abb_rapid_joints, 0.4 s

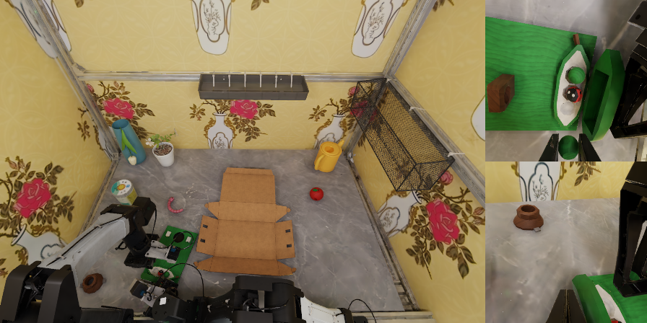R joints 85 134 73 43 25 -2, 123 274 45, 50 82 -30, 87 -47 17, 0. L joints -8 82 51 -68 5 91, 182 265 67, -17 -8 -98, -98 14 16, 16. Camera -68 -16 845, 66 -2 -75, -2 -100 1
T_ROB_R: MoveAbsJ [84.7,134.4,72.8,42.7,25.3,-1.7], vmax, fine, tool0;
T_ROB_R: g_MoveTo 0.0;
T_ROB_L: MoveAbsJ [-7.9,82.0,51.1,-68.3,5.5,90.7], vmax, fine, tool0;
T_ROB_L: g_MoveTo 15.6;

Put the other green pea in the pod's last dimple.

T_ROB_L: MoveAbsJ [-8.0,83.3,48.3,-65.1,5.5,90.3], vmax, fine, tool0;
T_ROB_L: g_MoveTo 8.9;
